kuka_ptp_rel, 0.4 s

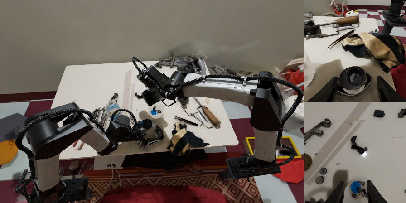R joints 55 119 98 -36 15 21, 336 8 120, 50 28 -82, 50 -87 1, 34. L joints -56 119 35 64 28 9, 182 -9 35, 7 -95 -31, -100 -8 2, 63. Camera -77 43 691, 55 -7 -83, -12 -99 0

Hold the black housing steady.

R: PTP_REL {A1 -0.02, A2 0.36, A3 0.31, A4 -0.33, A5 -0.05, A6 -0.08}
R: GRIP(34.6)
L: PTP_REL {A1 -0.51, A2 2.41, A3 1.06, A4 1.13, A5 -0.62, A6 0.29}
L: GRIP(62.6)
